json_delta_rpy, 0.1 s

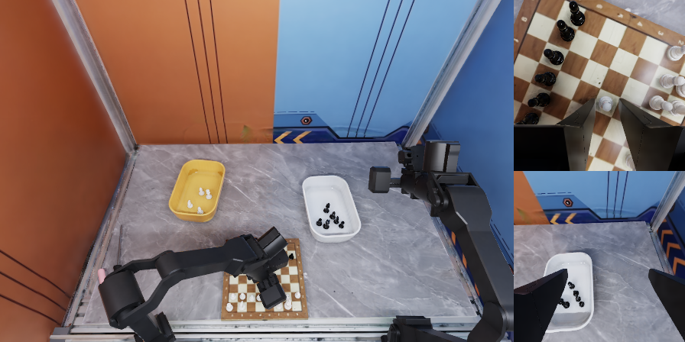R 352 -307 298, 78 0 -62, -1 -100 -1, 86. L 180 23 36, 13 -30 -94, -91 -41 0, 24. Camera -128 55 878, 65 0 -76, 0 -100 0

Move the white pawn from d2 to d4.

{"left": {"position": {"x": -2.0, "y": 0.5, "z": 7.4}, "rotation": {"roll": 0.2, "pitch": 0.1, "yaw": 0.0}, "grip": 0.24}}
